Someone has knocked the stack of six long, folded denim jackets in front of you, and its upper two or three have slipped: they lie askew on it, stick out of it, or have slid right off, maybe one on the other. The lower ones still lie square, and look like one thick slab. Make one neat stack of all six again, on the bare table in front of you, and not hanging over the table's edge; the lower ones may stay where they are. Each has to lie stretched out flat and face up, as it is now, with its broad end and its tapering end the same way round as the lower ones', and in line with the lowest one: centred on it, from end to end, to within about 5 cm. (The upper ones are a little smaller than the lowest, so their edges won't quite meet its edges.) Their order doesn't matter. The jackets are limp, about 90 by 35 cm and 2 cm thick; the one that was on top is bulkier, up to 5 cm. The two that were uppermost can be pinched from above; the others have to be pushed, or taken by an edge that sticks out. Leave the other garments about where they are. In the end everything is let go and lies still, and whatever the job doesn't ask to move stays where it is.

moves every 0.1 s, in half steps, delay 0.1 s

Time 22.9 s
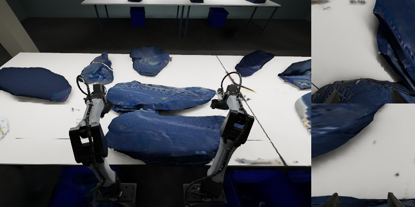C549 R610688408498586551600505494062 L423674383484587546565474572064

R484456544532508497500 L461500578524536538500
R482444544536508495500 L463500582523538536500
R484434548537510492500 L465502582525538534500
R484432548539510492500 L466498584525540534495
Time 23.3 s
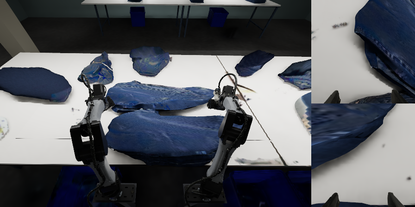C549 R604688410498583556599508492062 L421674393484579559581477553064

R486434547539510492500 L470498583527540534495
R500442540533510493500 L472498563521528526500
R504444540531510491500 L473494559520524524500
R504444540529510491500 L473494555518522524500
